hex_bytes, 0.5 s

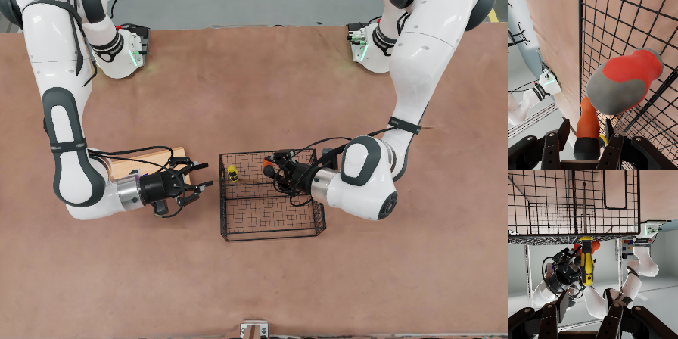R -143 795 289, 96 7 28, -28 -3 96, 52. L 31 840 327, -68 56 47, 14 73 -67, 52. Camera 1040, -2 93 36, 100 2 0

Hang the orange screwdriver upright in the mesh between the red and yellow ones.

8008008008008008006BF7FE8017FD80A7FD7F8FF3
